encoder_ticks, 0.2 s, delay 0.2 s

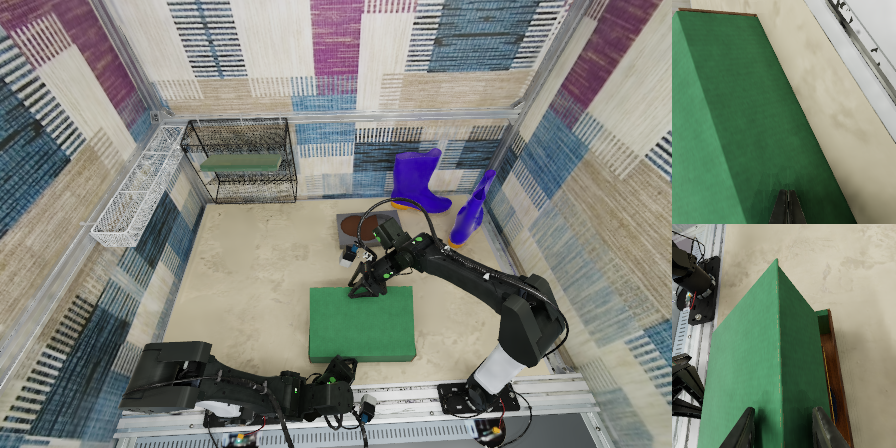R joints 35 96 75 -44 -45 -32, 248 10 163, -16 75 -65, 94 -7 -32, 36. L joints -93 73 18 11 -37 61, 85 18 53, 57 -60 -56, -38 42 -83, 0. Camera -104 67 878, 63 -2 -77, -4 -100 -1
2445,3144,2905,1549,1540,1679,36,986,2879,2253,2172,1622,2737,0

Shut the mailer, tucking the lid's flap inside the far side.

2435,3186,2939,1501,1489,1691,26,987,2879,2253,2171,1622,2737,0
